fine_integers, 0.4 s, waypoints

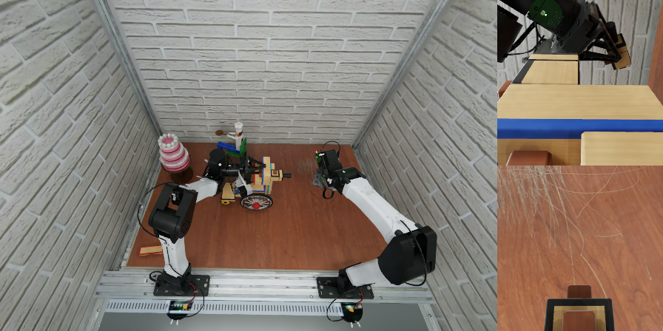R 372 -262 182, 55 -25 -79, -34 -94 6, 31. L 372 9 235, -1 -100 2, 0 -2 -100, 63. Camera -115 67 889, 62 0 -79, 1 -100 1
37152,-26168,18174,27940,-4584,9269,3088,37177,868,23516,-180,-21953,22376,6318

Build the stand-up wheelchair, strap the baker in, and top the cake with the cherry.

38125,-20385,22185,30471,792,10438,0,37166,854,23519,-192,-21957,22386,2227
